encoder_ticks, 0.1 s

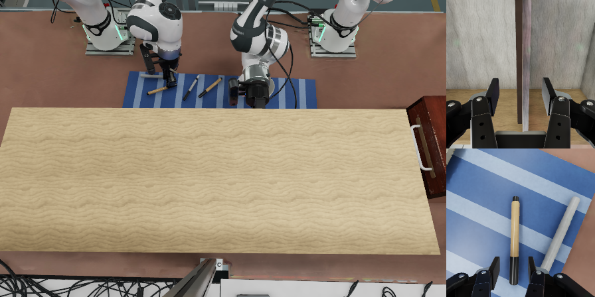R joints 40 7 14 -151 -27 148 147, 242 -223 52, 9 -23 -97, -93 -37 0, 40. L joints -60 21 11 -125 121 113 -64, 583 128 285, 100 1 1, 1 1 -100, 51. Camera 880 27 1034, -32 -1 -95, -1 100 -1
2503,2129,2212,329,1743,3734,3717,40,1370,2281,2170,623,3430,3331,1325,51

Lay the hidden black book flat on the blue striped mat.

2503,2129,2212,329,1743,3734,3717,40,1376,2295,2174,642,3434,3342,1325,50
